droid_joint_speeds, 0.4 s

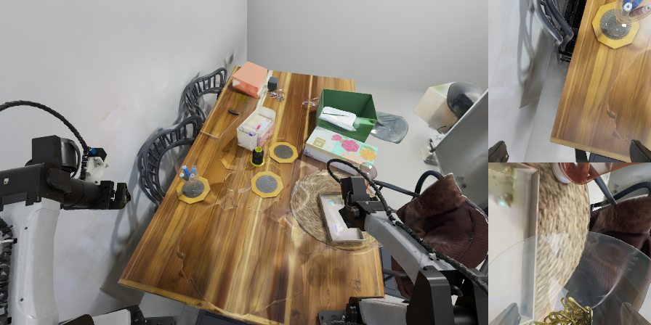R joints 0 77 46 -32 36 -19, 296 -411 121, 36 -59 -72, 4 -76 65, 79. L joints 13 78 98 -85 6 12, 274 353 303, 44 -1 -90, -2 -100 0, 93. Camera -58 12 825, 64 -3 -76, -4 -100 0

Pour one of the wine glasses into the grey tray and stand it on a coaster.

[0.09, 0.60, 0.17, -0.25, 0.18, 0.03, 0.59, 0.00, 0.00, 0.00, 0.00, 0.00, 0.00, 0.00]
